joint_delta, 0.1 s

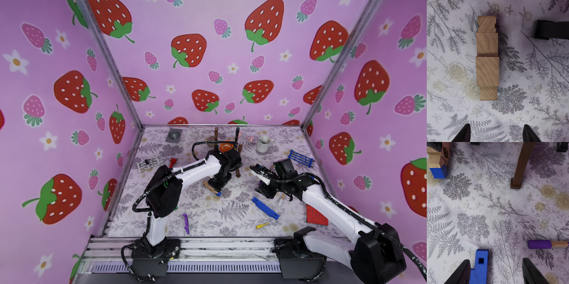R joints 21 64 40 -35 -17 -26, 241 -161 117, 36 45 -82, 78 -62 0, 49. L joints -48 112 89 -64 -3 -98, 257 29 88, 6 0 -100, 76 -64 5, 49. Camera -124 55 882, 64 0 -77, 0 -100 -1

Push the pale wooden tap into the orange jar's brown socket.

R500500500500500500501 L492512479501472482501
